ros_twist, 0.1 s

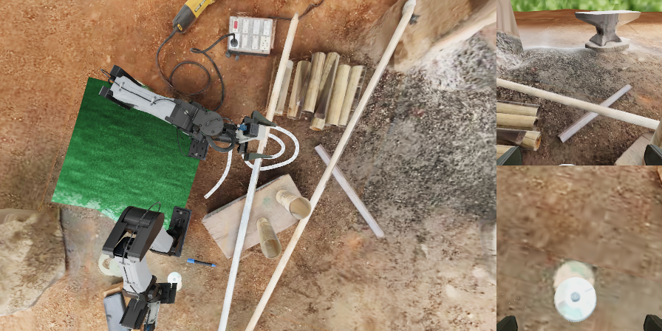R 21 -468 150, 11 -58 -80, -96 -26 6, 91. L 286 210 405, 99 8 -14, 8 -100 -1, 92. Camera 244 98 957, -1 5 -100, 97 24 0

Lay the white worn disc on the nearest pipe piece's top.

right_twist: {linear: {x: -0.001, y: -0.005, z: -0.026}, angular: {x: 0.00, y: 0.00, z: 0.00}}
right_gripper: {position: 0.092}
left_twist: {linear: {x: 0.000, y: 0.000, z: 0.000}, angular: {x: 0.00, y: 0.00, z: 0.00}}
left_gripper: {position: 0.092}
